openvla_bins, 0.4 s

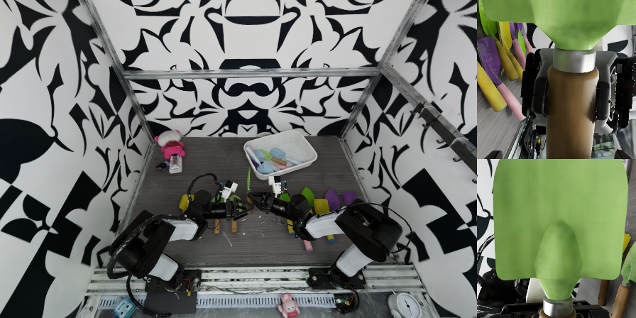R 47 145 787, -92 -32 23, 8 41 91, 22. L 41 192 771, 99 -3 10, 8 -43 -90, 74. Camera 884, 0 -63 -78

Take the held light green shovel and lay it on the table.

128 128 128 128 128 128 0 128 127 126 128 128 128 85
